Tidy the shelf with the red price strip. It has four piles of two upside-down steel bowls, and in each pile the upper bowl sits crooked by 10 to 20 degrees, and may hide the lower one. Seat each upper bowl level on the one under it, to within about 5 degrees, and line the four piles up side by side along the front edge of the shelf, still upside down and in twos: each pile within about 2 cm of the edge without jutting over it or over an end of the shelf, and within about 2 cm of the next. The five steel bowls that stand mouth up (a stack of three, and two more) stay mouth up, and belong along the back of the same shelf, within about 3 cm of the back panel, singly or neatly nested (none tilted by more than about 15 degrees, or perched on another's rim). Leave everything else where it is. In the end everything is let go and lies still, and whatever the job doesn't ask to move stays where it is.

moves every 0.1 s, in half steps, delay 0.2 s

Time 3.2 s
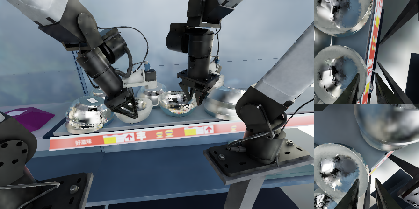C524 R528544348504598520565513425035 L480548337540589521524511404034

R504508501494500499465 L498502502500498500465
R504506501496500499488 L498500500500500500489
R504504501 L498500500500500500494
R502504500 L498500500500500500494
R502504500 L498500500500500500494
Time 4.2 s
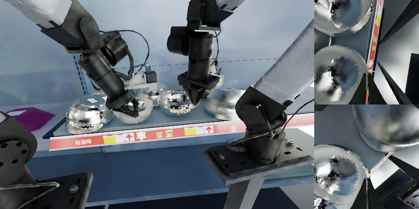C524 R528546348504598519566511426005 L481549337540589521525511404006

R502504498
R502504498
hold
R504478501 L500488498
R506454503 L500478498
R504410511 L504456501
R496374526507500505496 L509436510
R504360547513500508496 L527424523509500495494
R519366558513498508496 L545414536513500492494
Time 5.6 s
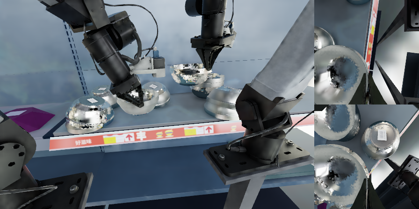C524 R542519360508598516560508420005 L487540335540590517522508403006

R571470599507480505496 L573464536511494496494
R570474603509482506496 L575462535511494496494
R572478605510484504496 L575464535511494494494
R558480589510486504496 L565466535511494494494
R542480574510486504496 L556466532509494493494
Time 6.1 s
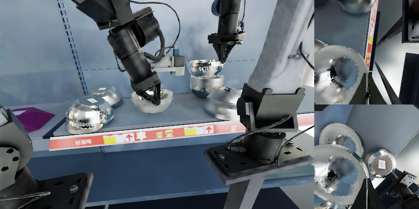C524 R561518378508599513561506421005 L499539337538591515522507403006

R517476545511488506496 L540466529509494493494
R501474529511490506496 L530466527511496494494
R491474519512494504496 L522468526511496494494
R489474518512496504496 L522468526511498496494
R491476517512496504496 L522468524511498494494
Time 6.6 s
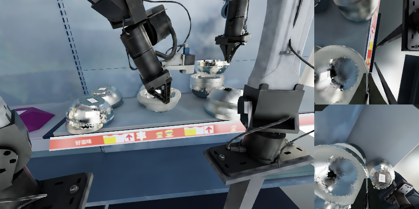C524 R569519387507599512564505424005 L504539338538591516524507403006

R489476516512496504496 L522468524511498494494
R491478515510498504496 L515476517509500495494
R492484509506498503496 L508486512
R495490505 L505492507
R496496499 L504496503
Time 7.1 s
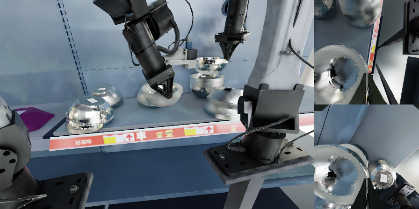C524 R569517389506599516565509425005 L507536340539590520525510404006

hold
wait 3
R498516498499500496496
R496532497495500493496
R496556497495502493496
R497574491493502495496
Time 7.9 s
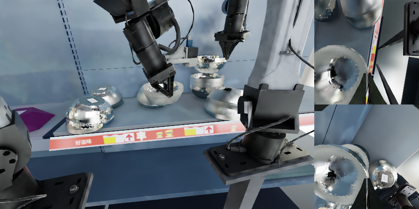C524 R568516390505598518566510425005 L507535341540589521525511404006

R502572488492504497496
R502562488494504497496
R502548490494504497496
R502538488494504497496
R504528490495504495496 L518502511
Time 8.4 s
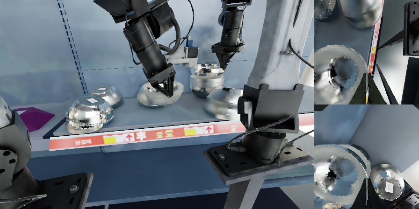C524 R568527391505598517566509426005 L507535341540589521525511404006

R502524488494502497496 L539502523
R520520491494502497496 L566504541
R536518492494502497496 L582504554
R561518496494502497496 L582506570
R583516500 L574508579
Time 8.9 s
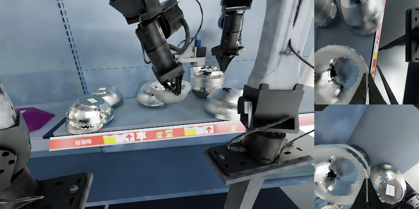C524 R568529391506598517566509426005 L515535346540589520524511403006

R595516504 L554510590
R601514503495500495496 L538512600
R601514503495498495496 L524514609
R599514502495498495496 L515516616
R597516500494498497496 L512532608
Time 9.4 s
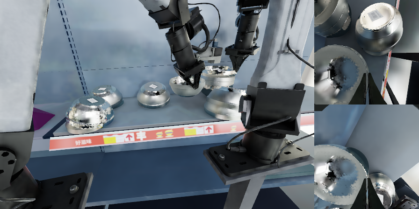C524 R584529392505598518565510425005 L532537364540589521525512404006

R595514500494498497496 L514550600
R595514500494498499496 L507560566
R595514500494498499496 L500564538494504501494
R589516501494498499496 L495548515
R581516499 L496530512
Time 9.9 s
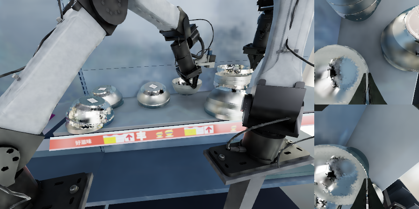C524 R603529393506598518565509425005 L536545385539589522526512404006

R565518499 L495514507
R553518497 L491510505
R533518495 L488512502
R521518493 L488514500
R513518492 L488514502
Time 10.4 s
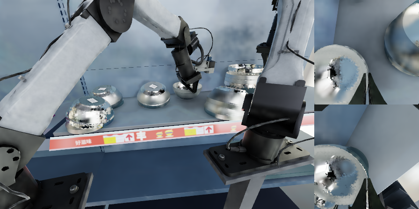C524 R616529395507598517566509425005 L537549387540589522525512404006

R512518492 L488514500
R512518492 L488514500
R512518492 L490514496
R512516492 L495514493
R509512493 L497512493
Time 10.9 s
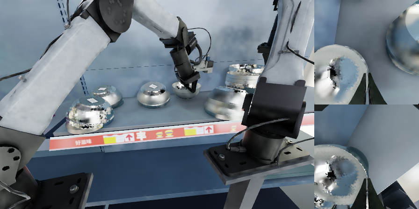C524 R616529395506598517567509426005 L536549388540589521525512404006

R507508495 L497508493
R505502497 L497508495
R503500496 L497508495
L497508495
L497508495
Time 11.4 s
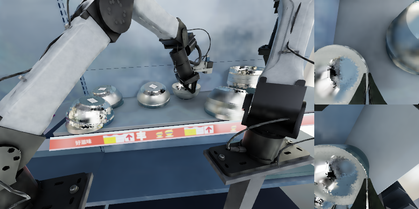C524 R617531394505599516566508425005 L536550388541589521525511404006

L497508495
L497506495
L497506495
L497506495
R500498500500500500530 L498504498498500502530
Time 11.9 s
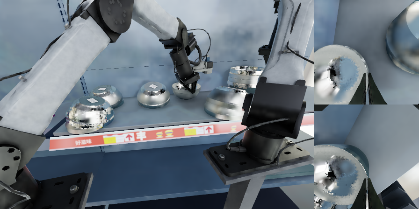C524 R618531394506599515566507425005 L536550388541589521525511404006

R500500500500500500530 L500500498498500502530
R498496500500500500519 L498494498500498502519
R493492503 L498490500
R492478501 L492476497
R490464500 L487462494
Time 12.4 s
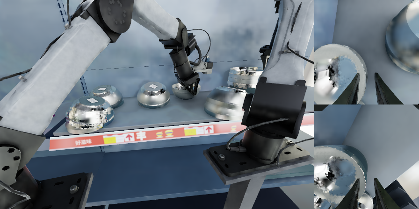C524 R619531393507599514565507424033 L536550387540589520525511404034

R490446498 L481432491
R490434496 L480398497505500497500
R474456484509468497500 L441388478506504487500
R459482469512438498500 L407384462509510473500
R437500451512412500500 L374394440505514468540
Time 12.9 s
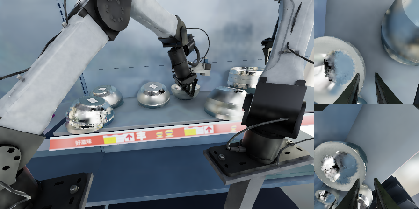C524 R617523391506599513566506425033 L531550383536592514524506403034

R428500447514398500500 L366410431501518468540
R423500453518390501500 L372426426501522470536
R422502455518386501500 L379434423501524468518
R422504457520384501500 L381432421502526466509
R422506457522384500500 L380432419504528466500
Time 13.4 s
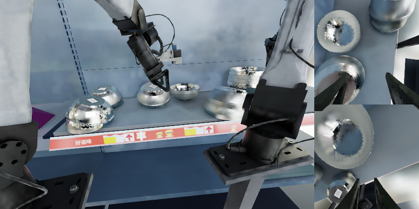C524 R609525380499598518593508464033 L501537370549586510521499402086

R420506456522384500500 L407438436509524473500
R420506456522384500500 L433446452515520480500
R420510456522384502540 L470456475516516487500
R421516452522386504540 L492466488514512490500
R425524453522386504538 L505472497512508492500
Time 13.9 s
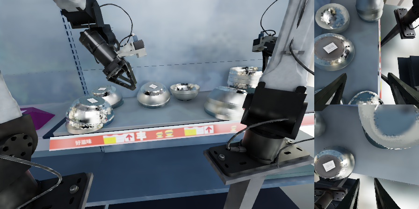C524 R598528369486597520595508529043 L477531357561579501513492401090

R425528453524386504520 L505476497507504495500
R428532456522396504510 L503476496507502495500
R430536456521408506500 L502476498505502497500
R441532466517438505500 L502480498
R449528475515462505500 L502486502
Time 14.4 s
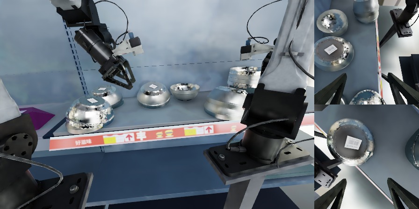C524 R586534359474596512559506581091 L477529356563577502508495400090

R463514490513478504500 L501488506
R470504497509486506500 L501490506
R477500504509490506500 L501492506
R479500505507494505500 L501492506
R479498505507494507500 L501494506
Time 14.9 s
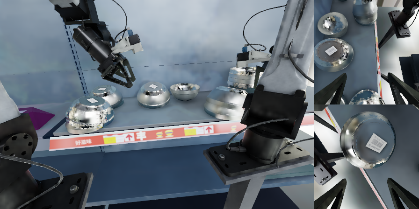C524 R582539354472595510542503590091 L477528355564577502508496400090

R477498504507494507500 L499496504
R481498505507496505500
R487498504506496503500
R491500503
R496500501
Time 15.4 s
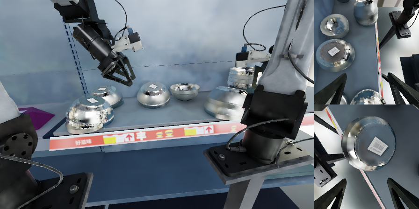C524 R580539354470595512541502591091 L477527356564577502508497400090

hold
hold
hold
R491522505
R484542512
R474540510
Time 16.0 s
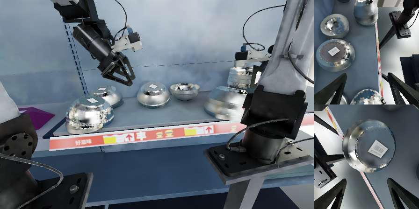C524 R579539355469594513540500592091 L477527356564577503508497400090

R472528508493504505500
R461514502493506505500
R449506500495506503500
R426502492495508503500
R409502487495508503500
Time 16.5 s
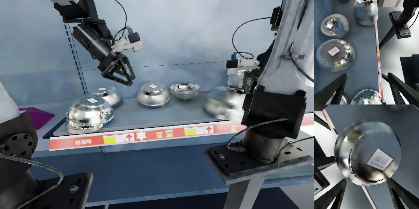C524 R574544357470595513536498593091 L477527356564577503508497400090

R401504486493510505500
R399504485493512505500
R401504488493516505500
R403504486491518505500
R403506486489520504500
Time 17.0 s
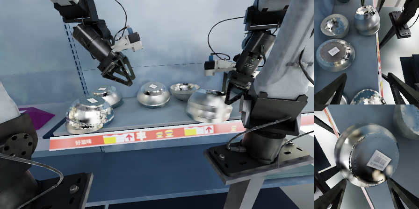C524 R554544356470594513532497595091 L477527356564577503508497400090

R405506486489520504500
R417508486489522502500
R429508486488522500500
R449510488488522496500
R463510490490520496500
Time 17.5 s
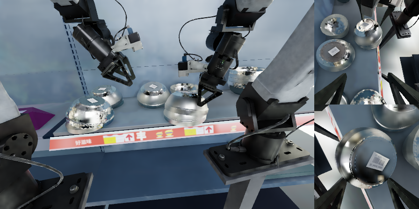C524 R532544354467593513531497595091 L477527356564577503508497400090

R485510495493518495500
R499510496493516495500
R520500499493514495500
R532490501495510495500
R540486517498484514500 L520518501
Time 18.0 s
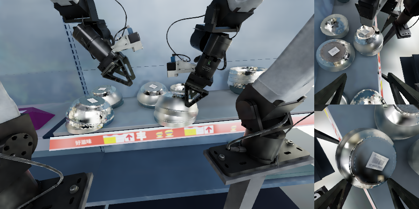C524 R524544353467594513536500593092 L477527356564577503508497400090

R538480539507456534500 L538534502
R528478551512430551500 L567564499498498500500
R518476550516414560500 L587594486488496502500
R509476546524426553500 L577596478481494505500
R507478546530444541500 L559586475479490507500
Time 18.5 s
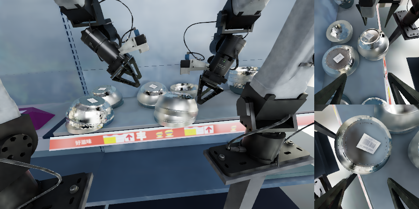C524 R533544355454589499523513596092 L485530360566575508506506400090

R503482533524466524500 L528558480483490505500
R504488523516482513500 L512540480485492506500
R504494515509492508500 L501530482487494504500
R506496513 L501528484489496504500
R506496511 L501526484491498505500
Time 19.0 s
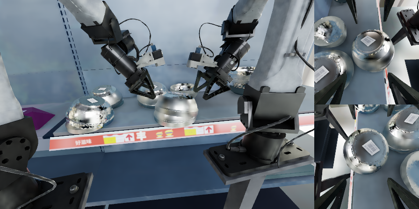C524 R534541359438578492492504600092 L494539359565576506508501400090

R506498511 L501526484491500503500
R505498509 L502522486493500503500
R503500505 L502514490
L501504494
hold
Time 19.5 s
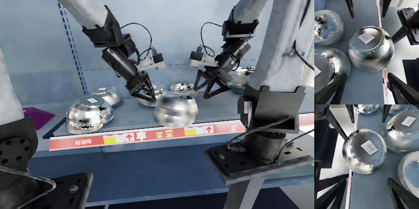C524 R534541361437577492491503600092 L494542357564577504509497400090

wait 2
R493524495492500499500 L500514498494500499500
R487550492484500497500 L503530494486500498500
R480570487476500496500 L503544492478498496500
R474580473468498497500 L505546493476498496500
R477568470472498495500 L507532495481498495500
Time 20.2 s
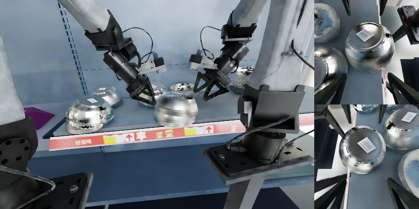C524 R534545362437577491491505600092 L494545356563578500510492401090

R482556473477500494500 L508520499485498493500
R490534476485500495500 L507504505491498492500
R495522479489500494500 L507494507497498493500
R497514481493498495500 L506488511499500492500
R497512483495498495500 L504486511501500494500
